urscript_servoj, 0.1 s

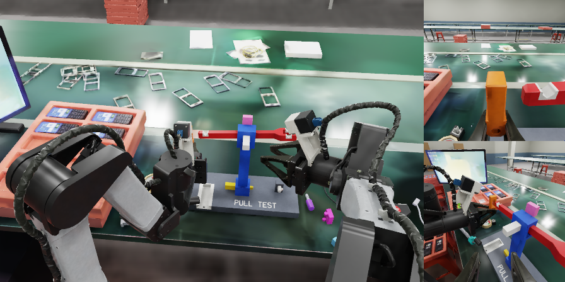R joints -14 64 36 -4 -71 -31, 289 -106 237, 49 86 -17, 87 -49 0, 37. L joints -31 92 23 64 -30 -4, 380 74 162, 100 -1 -9, 0 -100 2, 18. Camera -262 -45 730, 76 8 -64, 10 -99 0
servoj([-0.2392, 1.1246, 0.6354, -0.0718, -1.2424, -0.5413]) # right
rq_move(155) # right
servoj([-0.5379, 1.6144, 0.4006, 1.1114, -0.5242, -0.0709]) # left
rq_move(206) # left

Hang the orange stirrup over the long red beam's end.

rq_move(153) # right
servoj([-0.5512, 1.6263, 0.4093, 1.1959, -0.5473, -0.0634]) # left
rq_move(255) # left
